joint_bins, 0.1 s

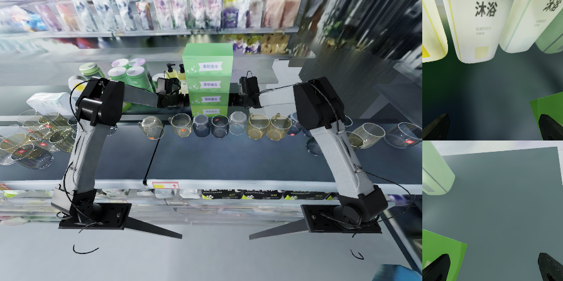R joints 25 150 110 5 4 17, 611 -123 8, 76 28 -59, 21 -96 -19, 92. L joints -18 147 102 8 4 -11, 617 186 5, 74 -31 -59, -24 -95 19, 92. Camera -76 -3 545, 59 3 -81, 1 -100 -3

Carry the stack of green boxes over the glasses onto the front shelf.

128 128 127 128 128 128 255 128 128 128 128 128 128 255
